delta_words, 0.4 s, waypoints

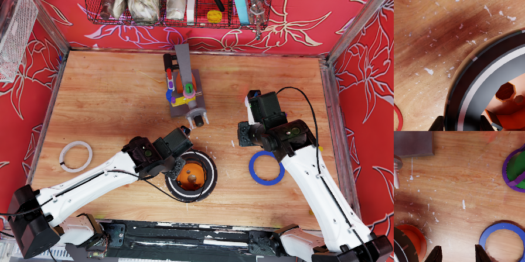R 146 690 278, -16 90 41, 99 12 12, 33. L -82 771 205, 13 97 22, 85 1 -53, 31. Camera 890, -1 93 38, 100 1 0

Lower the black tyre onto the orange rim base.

R close 1 L down 15 tipaway 0 close 31
